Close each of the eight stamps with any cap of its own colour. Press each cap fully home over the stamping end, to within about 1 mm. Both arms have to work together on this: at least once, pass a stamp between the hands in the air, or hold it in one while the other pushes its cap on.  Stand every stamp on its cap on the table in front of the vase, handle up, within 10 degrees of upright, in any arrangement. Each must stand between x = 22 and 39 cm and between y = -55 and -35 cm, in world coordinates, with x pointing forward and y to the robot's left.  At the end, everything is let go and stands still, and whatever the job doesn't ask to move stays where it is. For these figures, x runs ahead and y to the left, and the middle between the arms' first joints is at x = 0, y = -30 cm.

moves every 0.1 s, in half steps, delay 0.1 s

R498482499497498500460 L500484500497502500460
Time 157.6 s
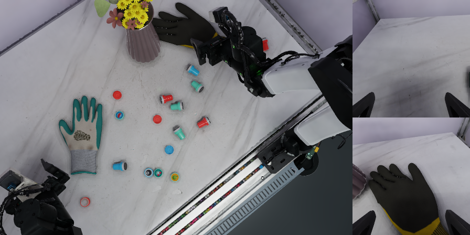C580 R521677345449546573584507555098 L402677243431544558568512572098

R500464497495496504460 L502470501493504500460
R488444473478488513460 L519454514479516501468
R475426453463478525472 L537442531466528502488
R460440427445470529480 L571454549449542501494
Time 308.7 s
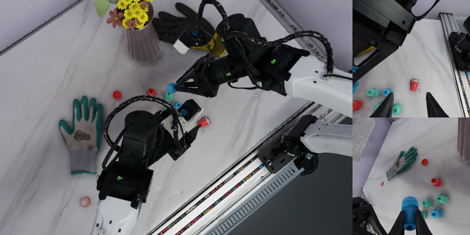C580 R501654299419557487533562571017 L510657278562560551566497425046

R564582568450588414490 L529584495452514569500
R573578563454588412490 L529574492456518567500
R577572558462590411490 L524570485462522564500
R580570553468590410490 L520566483461524561500
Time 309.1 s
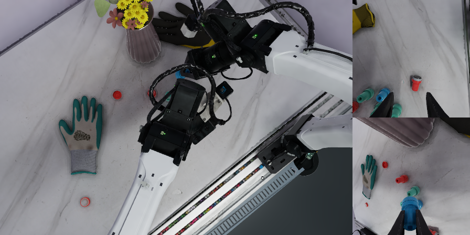C580 R506664312445583499578552534017 L518667284541585534562501422046

R573576533474580412490 L509566474464524558500
R564582516477570415490 L503562472465526556500
R554582495479548431490 L493562462468522546500
R545574484481528448490 L489558462472518534500
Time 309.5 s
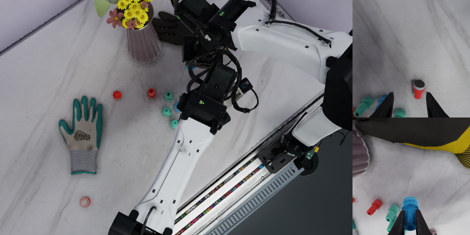C580 R511673320476597503597524498017 L523675287522595521555506417046

R540544483489516469490 L484540458477512523500
R529518485493508480490 L491520466485510514500
R521502489497504488490 L498502476491508506500
R520500487497502488490 L503498482493508502500
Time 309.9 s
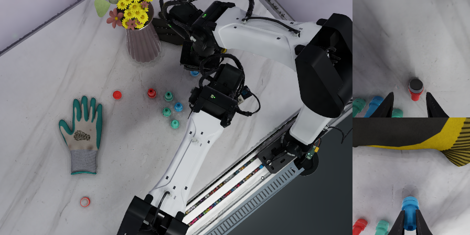C580 R514683320493600498599507486017 L521683284509599511550505413047

R518500486497502488490 L505496484494508501500
R518500486496500489490 L506496485494506501500
R514500488496500489490 L505500486494506501500
R512502491498500493490 L504500491
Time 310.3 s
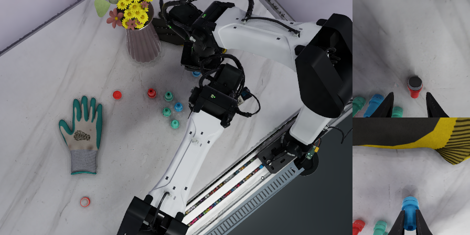C580 R515682319496600498599504485017 L521682283508599509549504413047

R506502495 L503504492
R504504495 L505506494
R502504497 L504506495
R501504498 L505506496
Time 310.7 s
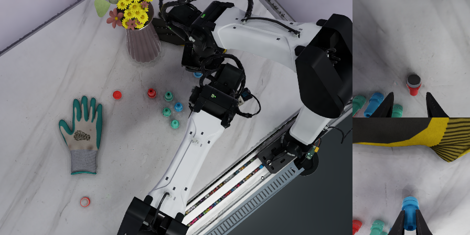C580 R516682319498600498599502485017 L520682282508599508547504412047

R501504498 L504502498
R501504498
R501504498
R501504498
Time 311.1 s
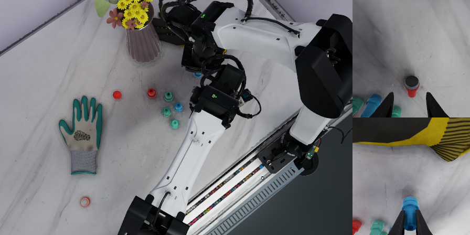C580 R516682318498600497599502485017 L521682282508599507547502412047

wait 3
R501512498497500498490 L503518500499498502500
R501522498495500496490 L506538499495498504500
R501526498495500494490 L506550499492498504500
R500524500494498495490 L503556500492498504500
R496514502497498498515 L500536503
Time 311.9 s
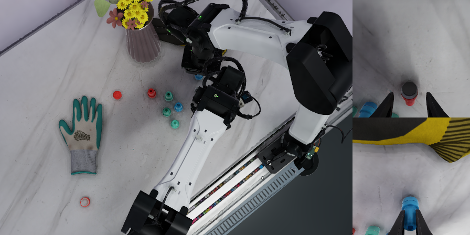C580 R517685318501600495599498485017 L522686281507600505546501411047

R496510502498498499515 L501514506
R496506502500500500512 L502502507
R494494505 L501500506
R492490507
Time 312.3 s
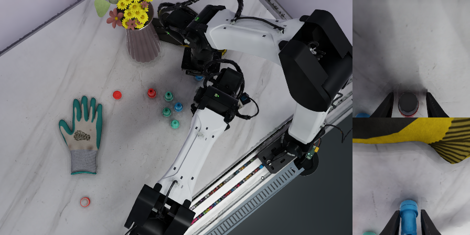C580 R517688317504600493599495485031 L522691281506600503546500411047

R494490505
R494490505 L499500502500498500466
R492490504 L499500502500498500466
R494490505 L500500500500498500481
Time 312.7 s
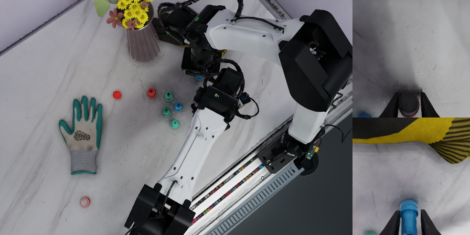C580 R517688317503600493599495485031 L522691281507600503547500412028

R494490505 L500500500500498500489
R494490505 L500500500500500500489
R494490505 L500500500500500500489
R495490504
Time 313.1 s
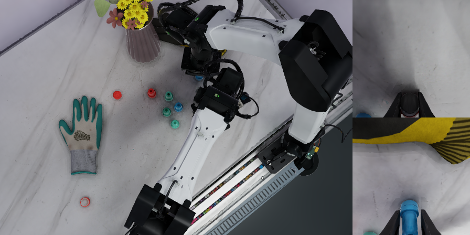C580 R517688317503600493599496485031 L522691281507600503547500412024

R495490504
R495490504 L500474500
R495490504 L498450499
R495492504 L470430480492468494490
R496496502 L441424455482438487490
L409432438472408481490
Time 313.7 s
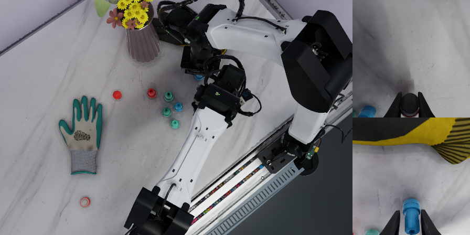C580 R516687318502600494599497485031 L522687281508600502552498415024

L390422449473390477490
R500474500500500500506 L393426469475378476490
R500448500500500500506 L404442475474376475490
R497418478511502516500 L415460476467376475490
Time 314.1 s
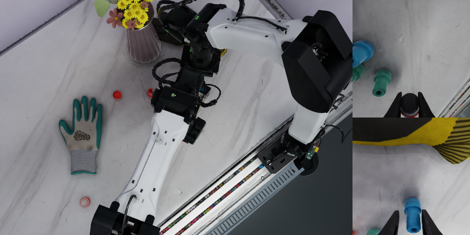C580 R516685318501600495599498485035 L504680272517598492587481455024

R495404451518504529500 L422466474463376472490
R490420407527506541500 L426466479461374473490
R480448384529510547500 L429464481458374473490
R467480377531514551500 L442460497455376473490
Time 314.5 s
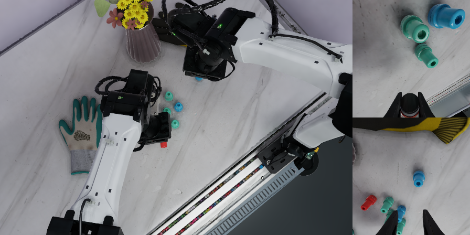C580 R514669309484598507598517487036 L489679268534593489593469520024

R456490389532518557500 L451462505452376471490
R448492406532522560500 L478466513457398475490
R444488418533526563500 L499472514463420479490
R442486428533528563500 L512476511476452485490
